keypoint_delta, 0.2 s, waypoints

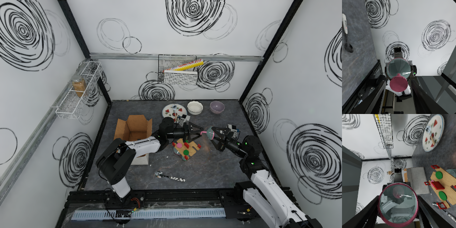R 228 623 394, -77 4 63, -1 100 -7, 70. L 164 623 400, 100 1 5, 1 -100 1, 53. Camera 884, 2 77 64, 100 -2 0

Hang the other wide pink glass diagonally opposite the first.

R500500500500505500500495500 L500500500500507500500493500
